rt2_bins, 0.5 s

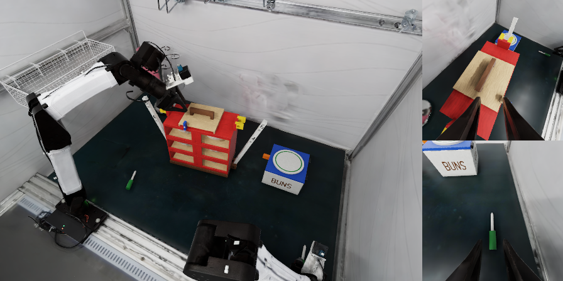R 164 -464 68, 78 0 -62, 1 -100 1, 37. L 389 67 316, 37 -62 -69, -83 -56 5, 38. Camera -134 -299 817, 61 30 -73, 44 -90 0

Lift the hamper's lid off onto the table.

0 128 128 128 128 128 128 151 148 121 125 113 116 92 150
